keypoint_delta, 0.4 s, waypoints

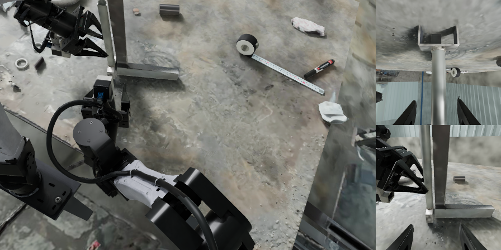R -94 604 351, 3 9 100, 100 0 -3, 55. L -125 601 470, 78 62 1, 0 -1 100, 49. Camera 716, 14 91 40, 99 -15 0

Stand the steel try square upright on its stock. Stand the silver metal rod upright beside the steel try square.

R500498500495504500504505500 L458491502500499504499499495
